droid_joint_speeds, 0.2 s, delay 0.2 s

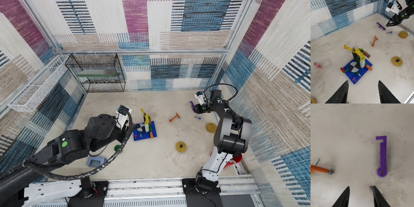R joints -18 110 80 -34 -28 -27, 457 -365 92, 51 32 -80, 32 -93 -17, 35. L joints -58 63 72 -44 -18 -13, 222 54 308, 66 -49 -57, -59 -81 1, 46. Camera -45 -60 794, 62 -1 -78, -3 -100 -1

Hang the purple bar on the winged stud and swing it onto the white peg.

[0.02, 0.16, 0.07, 0.13, 0.06, -0.05, 0.60, 0.00, 0.00, 0.00, 0.00, 0.00, 0.00, 0.49]
